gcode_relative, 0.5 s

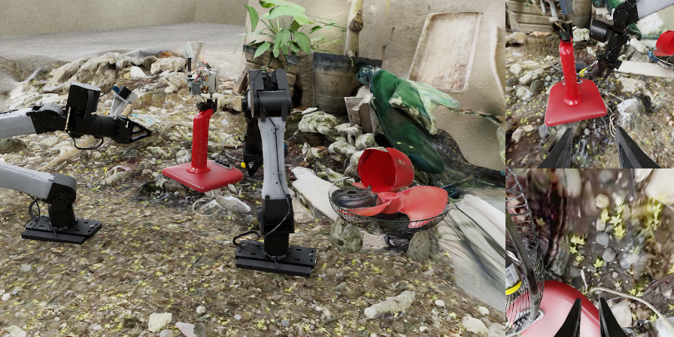R 369 -155 64, 11 13 -99, -95 -29 -14, 21. L 168 113 251, 71 -63 -31, -66 -75 2, 46. Camera -841 -418 622, 89 19 -41, 21 -98 0

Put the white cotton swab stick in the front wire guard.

T1 G91 G1 X0.1 Y0.7 Z-9.4 A0.0 B0.5 C0.0 S20.7
